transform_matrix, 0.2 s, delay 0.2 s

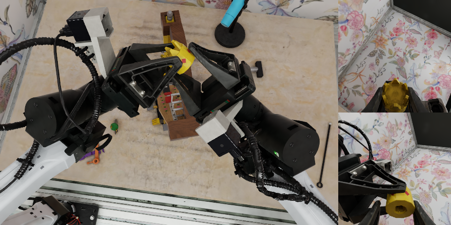R 312 2 465, 30 81 51, 43 -59 68, 45. L 311 16 478, 32 -79 52, -86 -1 51, 34. Camera 159 1 764, 25 4 -97, 13 -99 -1
right matrix: -0.850 0.432 0.301 0.312 -0.016 -0.593 0.805 0.002 0.526 0.680 0.511 0.465; gripper: 0.045
left matrix: 0.400 -0.861 0.315 0.311 0.609 -0.008 -0.793 0.016 0.685 0.509 0.521 0.478; gripper: 0.034

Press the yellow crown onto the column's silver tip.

right matrix: -0.858 0.423 0.292 0.301 -0.020 -0.596 0.803 -0.018 0.514 0.683 0.520 0.460
left matrix: 0.400 -0.861 0.315 0.311 0.609 -0.008 -0.793 0.016 0.685 0.509 0.521 0.479; gripper: 0.000
